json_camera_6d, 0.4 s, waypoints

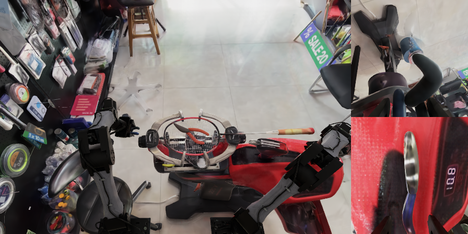R 632 198 974, 16 54 83, 1 84 -55, 44. L -225 74 1094, 41 31 86, 16 -95 27, 45. Camera 1902, -2 -55 -83
{"right": {"position": [0.632, 0.198, 0.974], "rotation": [0.987, -0.092, -0.130, 0.006, 0.836, -0.549], "gripper": 0.044}, "left": {"position": [-0.225, 0.074, 1.094], "rotation": [-0.900, -0.031, 0.435, 0.162, -0.950, 0.267], "gripper": 0.045}}

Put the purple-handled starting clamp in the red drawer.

{"right": {"position": [0.640, 0.225, 1.012], "rotation": [0.983, -0.121, -0.141, 0.023, 0.833, -0.553], "gripper": 0.044}, "left": {"position": [-0.225, 0.074, 1.094], "rotation": [-0.900, -0.032, 0.434, 0.162, -0.950, 0.268], "gripper": 0.000}}
